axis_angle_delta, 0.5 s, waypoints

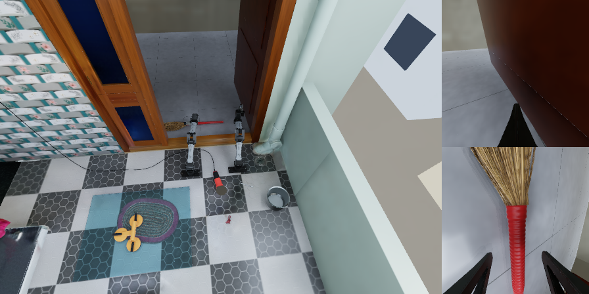R -656 -207 62, -61 -21 -76, -78 1 62, 77. L -649 378 265, -89 43 -11, 44 90 1, 0. Camera 1100 -102 2051, -57 8 -82, 11 99 3

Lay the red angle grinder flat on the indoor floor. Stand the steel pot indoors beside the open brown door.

right position: -0.1 0.1 2.4; rotation: 0.08 1.00 0.00 1.7; gripper: 7.8
left position: 0.0 0.0 0.0; rotation: 0.41 0.54 0.74 0.2
